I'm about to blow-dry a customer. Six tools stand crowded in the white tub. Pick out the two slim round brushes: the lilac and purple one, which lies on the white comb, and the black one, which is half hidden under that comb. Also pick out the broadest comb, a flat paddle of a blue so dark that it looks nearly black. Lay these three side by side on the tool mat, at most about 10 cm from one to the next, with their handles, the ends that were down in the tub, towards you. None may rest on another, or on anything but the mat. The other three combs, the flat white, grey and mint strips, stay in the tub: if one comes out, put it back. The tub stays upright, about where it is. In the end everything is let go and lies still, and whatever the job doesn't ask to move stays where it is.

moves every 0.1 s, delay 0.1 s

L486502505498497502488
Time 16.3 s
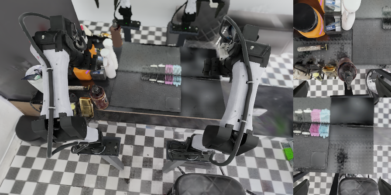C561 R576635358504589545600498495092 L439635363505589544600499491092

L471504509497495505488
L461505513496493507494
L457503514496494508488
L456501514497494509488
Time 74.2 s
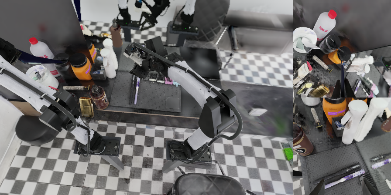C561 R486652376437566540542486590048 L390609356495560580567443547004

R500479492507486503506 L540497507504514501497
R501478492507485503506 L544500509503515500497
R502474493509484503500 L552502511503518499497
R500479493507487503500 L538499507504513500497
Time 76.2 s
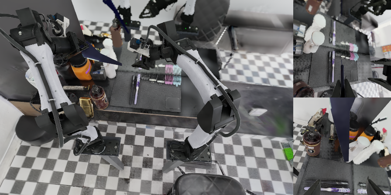C561 R487634374418553523506467594059 L445616374552557563578438491004

L528503503500509496497
L525505504500508496497
L525505505499509496497
L522506504498508495497
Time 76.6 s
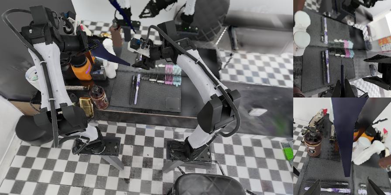C561 R487634374418553522505468595059 L453617375559556559576438482004

L519505504499507496497
L517502502500506496497
L516501501500505496497
L515502502500505496497
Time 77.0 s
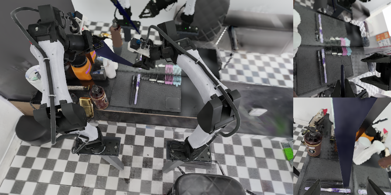C561 R487634374418553522505468595059 L457618377563555555574437479004

L515503502499505497497
L514504502499505497497
L511503501499504497497
L508501500500503497497
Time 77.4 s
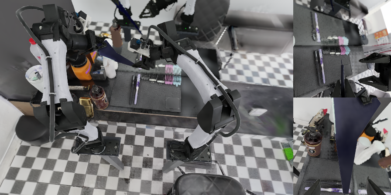C561 R487634374418553522505468595059 L460619378565555552573436477004

L507500499501502497497
L507500499501502497497
L507500498500502497497
L507500497500502497497
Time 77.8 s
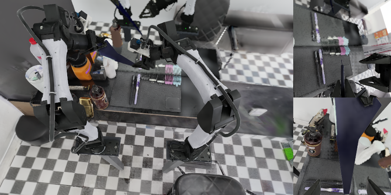C561 R487634374418553522505468595059 L460619378566555552573436476004

L506499497
L504498498
L502496497
L501496498
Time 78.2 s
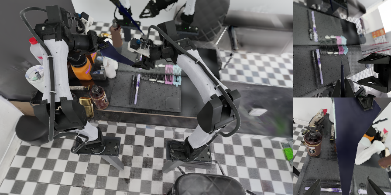C561 R487634374418553522505468595059 L462620378568554550571434476004

L501497498
L500498498
hold
hold
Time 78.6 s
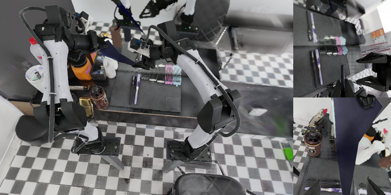C561 R487634374418553522505468595059 L462619378568553551571434475004

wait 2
R492505504
R485509507
R478512509500500500495
R474513508499500500495
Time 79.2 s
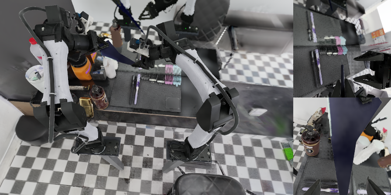C561 R486636376419553523505467594058 L462619377568553551571434475004

R472512506499500500495
R472511507
R480505504
R487499501
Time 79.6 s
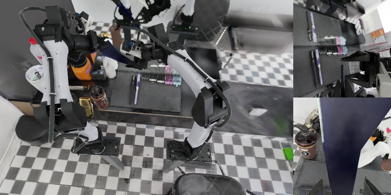C561 R478642379419555522504468595053 L462619377568553551571434475004

R492492500501501502460
R493490499502500502460
R493491498502500502469
R493490498502500502471
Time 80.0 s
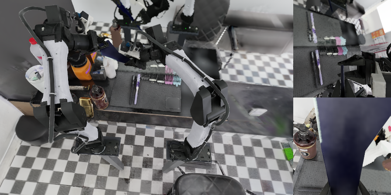C561 R478643379420555522505469595030 L462619378568553551571434474004

R493491498502500502471
R494491498501500502471
R495492498
R495492498
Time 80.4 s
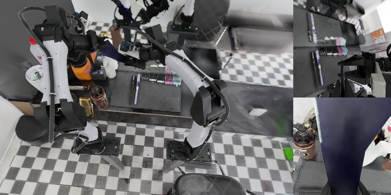C561 R477643379420555523505469595030 L461618378568552552571434474004

R495492498 L501501500498500500520
R496492498 L501501500498500500520
R499494498 L501500501499500500513
R506501501 L499499503
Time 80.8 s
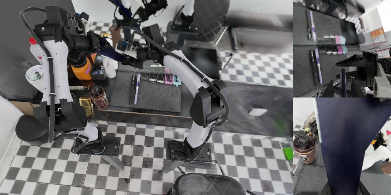C561 R474641378418553523506468595030 L462619377568553550570434475023

R507502501 L499499503
R506502500 L499499503
R506502500 L487492496502500501500
R505502501 L476485490503500502500
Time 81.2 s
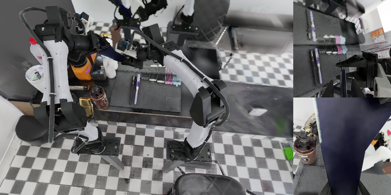C561 R474641378418553522506469595030 L462619377568554550570433476023

R503501501 L476483490505501502500
R500508499497506498490 L472485494512503505500
R499516499493513497490 L466490495515503507500
R500516499493513497490 L473494498513503506500
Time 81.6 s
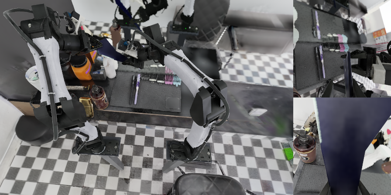C561 R475642379419554523507469595030 L454616373566555552573435477023

R498517499491516496490 L471499501515504509500
R497517499490518496490 L469503502517505510500
R497517499491516496490 L471504502516504509500
R498519499490518496490 L470508502516505509500
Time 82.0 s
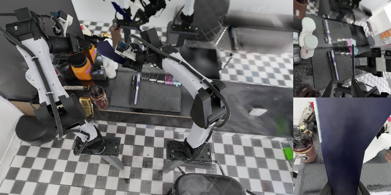C561 R475646378425559529518477596030 L443616372560554559579446470023

R498521500490520496490 L467509503518505511500
R498520499491518496490 L471507502517504510500
R498521500490520496490 L485503500512505506500
R499524501488523495490 L497499498507504502500
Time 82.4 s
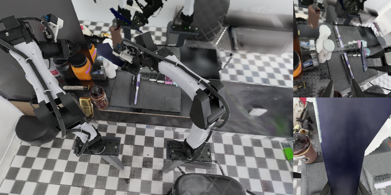C561 R474651378432565534531484594030 L432619373555552565584460463023

R498529500486525494490 L501498498505503500500
R498534500485527493490 L501499498503502499500
R498536503485528493490 L501499498503502499500
R497536505485528493490 L501499498503501499500
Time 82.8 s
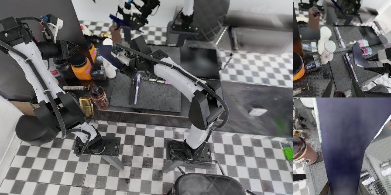C561 R473656377443573538549493587030 L432619373555551566583463459023

R496531507487528494490 L501499499
R496528507488528494490 L501497498
R496527505489528494490 L501496498
R496528505489529494490 L501497498
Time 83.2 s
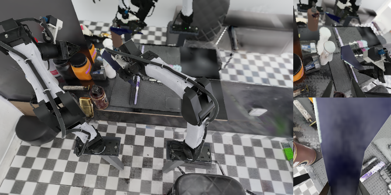C561 R473665376457583537568502574030 L431620373556550566583462458023

R495529505489528494490 L501498499
R495528505489528494490
R495529504490528494490
R494528504491528494490
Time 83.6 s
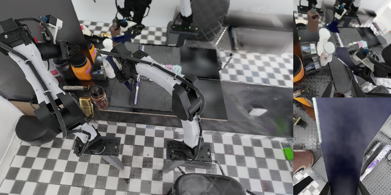C561 R472673376472590533584506555030 L432619372556549567583463458023

R493530504491528494490
R493533505491527494490
R492538506491526494490
R492539506492524494490
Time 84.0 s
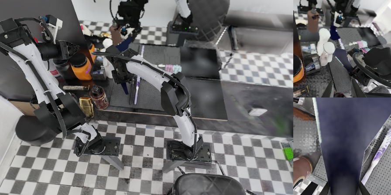C561 R471681376485596525595506532030 L432619373556549567583463458023

R492534506494520494490
R493530505496516495490
R494525505498513496490
R495523503499511495490
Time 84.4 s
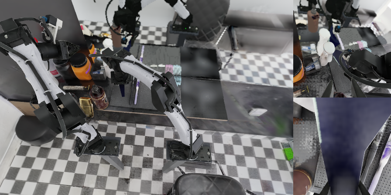C561 R469689378493598518599505514030 L432619373556549567583463458023

R496522502499509495490
R496522502499507495490
R497522501499506495490
R497521501499506495490
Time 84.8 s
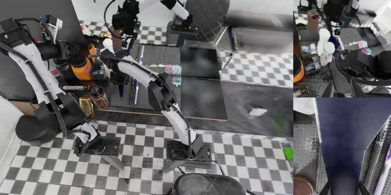C561 R468692379495599516600504506030 L432619373556549567583463458023

R497521501499506495490
R497520500499505495490
R498518500500504495490
R498515500500503496490
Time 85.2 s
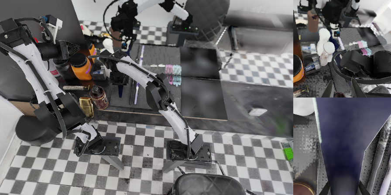C561 R468695379497599514600503502030 L432619373556549567583463458023

R499513499501502496490
R499513499501501496490
R499513499501501496490
R500513499501501496490
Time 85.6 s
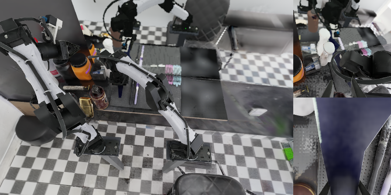C561 R468695379498599513600502501030 L432619373556549567583463458023

R500510500501501497490
R501505501
R502502501
R502502500
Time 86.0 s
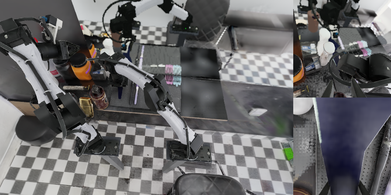C561 R467698379500599515600500500030 L432619373556549567583463458023

R502502499
hold
hold
hold
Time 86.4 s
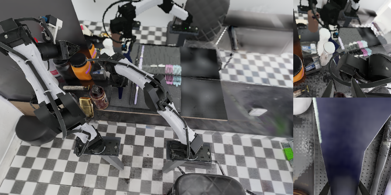C561 R468699379501599514600499500030 L432619373556549567583463458023

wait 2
R499504495
R498508491
R499503489
R496493492
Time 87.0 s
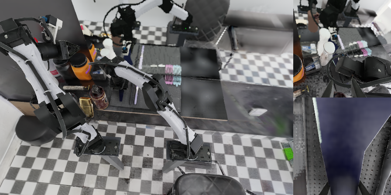C561 R468705377503599512600497500030 L432619373556549567583463458023

R495487497503500503490
R496487499503500503490
R496487499502500503490
R496490499502500503490
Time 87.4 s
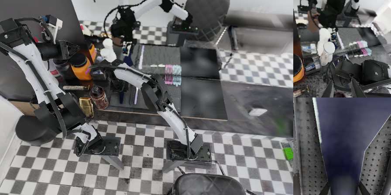C561 R468707376504599512600496500030 L432619373556549567583463458023

R495493498502500503490
R495496498502500503490
R495497498
R495497498
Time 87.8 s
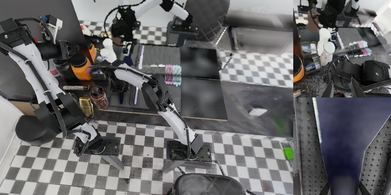C561 R468707376503599513600497500030 L432619373556549567583463458023

R495497498
R495497498
R495497498
R496497498
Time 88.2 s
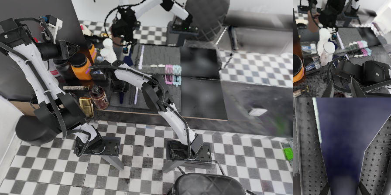C561 R468707376503599514600497499030 L432619373556549567583463458023

R496497498
R496497498
R496497498
R497497498
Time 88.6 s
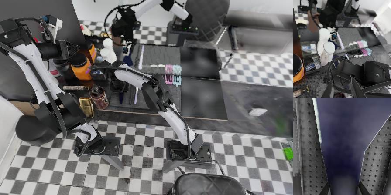C561 R468707376502599515600498499030 L432619373556549567583463458023

R499497498
R503497502
R505497504
R505497504
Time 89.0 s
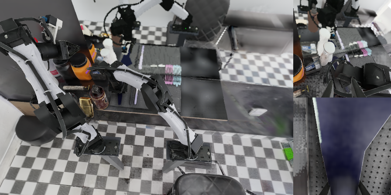C561 R466707374500599514600499500030 L432619373556549567583463458023

R504497503
R503497502
R503497502500500499514
R502497503500500500511
R501497504501500500509
R499498503
R499498503
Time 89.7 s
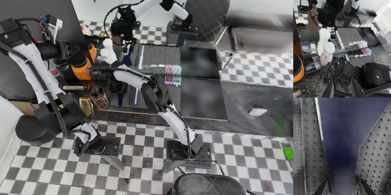C561 R467707374502599513600498500041 L432619373556549567583463458023

R499498503
R502484503
R504472501
R510460501
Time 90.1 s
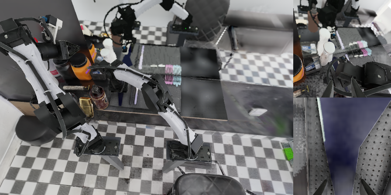C561 R467705374502599513600498500041 L432619373556549567583463458023

R513452501
R520444500503499502500
R523440500503499503500
R527440499502499502500
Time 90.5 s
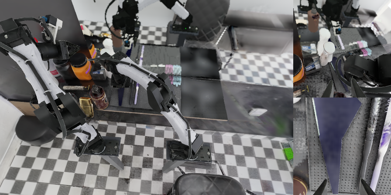C561 R473691374503599513600497499041 L432619373556549567583463458023

R528442498502498502500
R517464499501498502500
R506482499
R499497498
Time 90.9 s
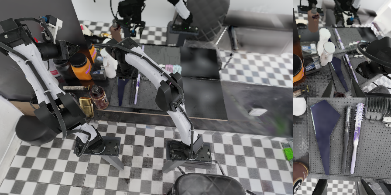C561 R481674375501599515600500498041 L432619373556549567583463458023

R498503496
R498503496
R498503496
R498503497
